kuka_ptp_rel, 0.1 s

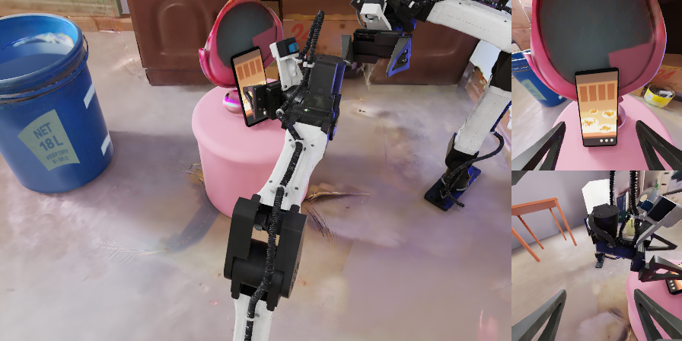R joints 21 86 97 -70 -81 -46, 204 -143 402, -28 95 -13, 94 25 -21, 93. L joints -64 108 106 -17 -52 -12, 347 -6 357, 96 -17 -21, -19 -98 -7, 93. Camera -153 517 865, 49 -48 -73, -70 -71 0

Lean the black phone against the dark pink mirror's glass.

R: GRIP(94.0)
L: PTP_REL {A1 -0.18, A2 -0.17, A3 -0.13, A4 -0.12, A5 -0.15, A6 -0.11}
L: GRIP(94.0)
